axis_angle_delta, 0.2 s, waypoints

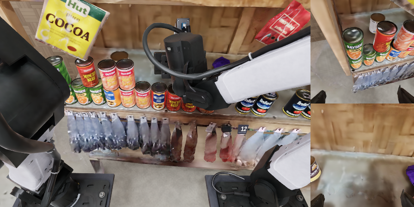R 344 -44 188, 97 1 -23, 2 -100 3, 92. L 195 350 213, 82 -24 -53, -28 -96 0, 85. Camera -129 12 494, 67 1 -74, 2 -100 0

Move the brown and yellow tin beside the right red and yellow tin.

right position: 0.5 0.4 1.0; rotation: 0.60 -0.77 0.22 1.4
left position: 0.8 0.5 0.9; rotation: -0.27 -0.91 -0.31 3.2; gripper: 8.6
